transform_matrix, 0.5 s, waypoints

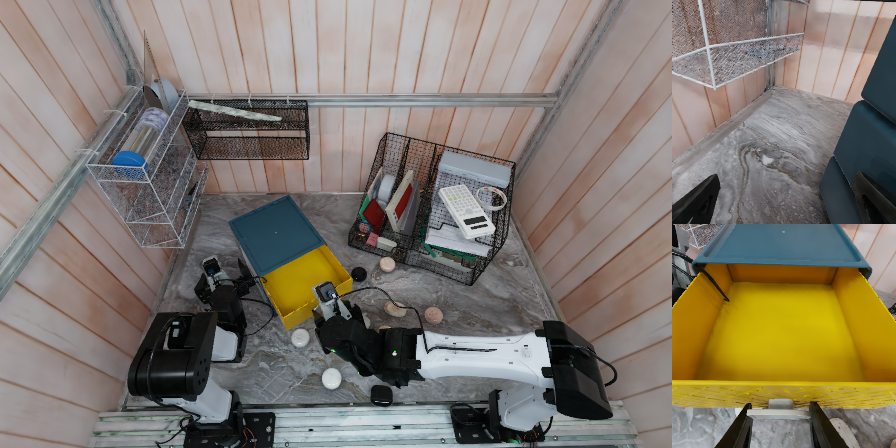R 206 89 192, 75 46 -48, 53 -85 1, 41. L 363 370 110, 91 38 -15, 40 -92 7, 97. Camera -111 66 888, 63 -1 -78, -2 -100 0
right matrix: 0.401 0.528 0.749 0.206 0.256 -0.849 0.462 0.089 0.880 0.006 -0.475 0.192; gripper: 0.041
left matrix: 0.114 0.395 0.911 0.363 0.123 -0.916 0.382 0.370 0.986 0.069 -0.153 0.110; gripper: 0.097

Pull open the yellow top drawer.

right matrix: 0.407 0.531 0.743 0.186 0.272 -0.847 0.456 0.071 0.872 0.017 -0.489 0.191; gripper: 0.036
